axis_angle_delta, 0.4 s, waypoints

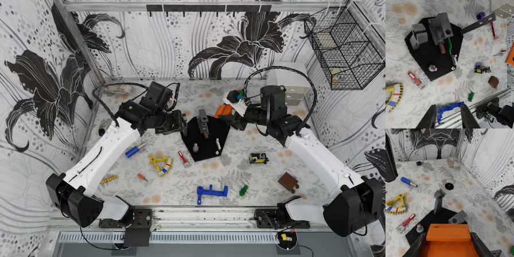R 324 -73 280, 46 78 -42, 89 -43 17, 52. L 273 87 260, 32 -48 -82, -7 -87 49, 28. Camera -125 39 903, 52 1 -86, 0 -100 -1

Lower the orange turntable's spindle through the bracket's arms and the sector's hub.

right position: 0.4 5.4 1.4; rotation: 0.50 -0.84 -0.23 5.0; gripper: 1.1
left position: 3.5 -2.4 6.7; rotation: -0.42 -0.60 -0.68 25.8; gripper: 2.9
